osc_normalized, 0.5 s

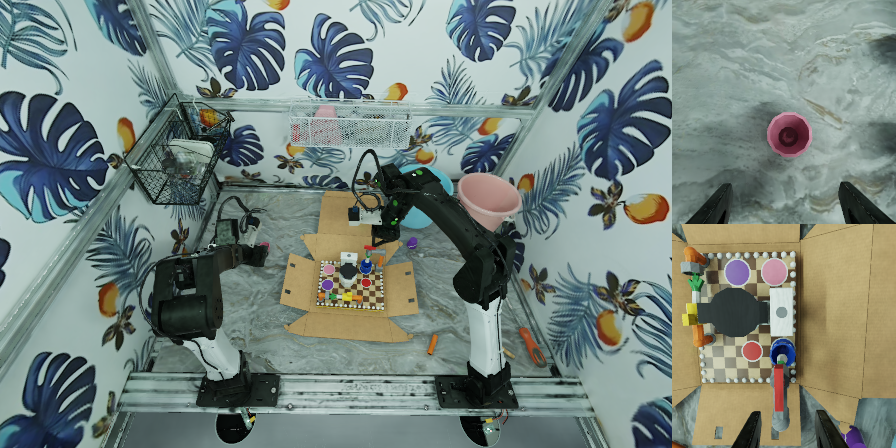R 373 -53 189, 1 29 -96, 100 -7 -1, 37. L 403 330 64, 60 -17 -78, -26 -96 0, 70. Camera -135 84 854, 64 -2 -76, 0 -100 3

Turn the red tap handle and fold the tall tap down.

[-0.044, 0.048, -0.113, 0.019, -0.012, 0.004, 0.37, 0.002, -0.001, -0.004, 0.000, 0.000, 0.000, -0.52]
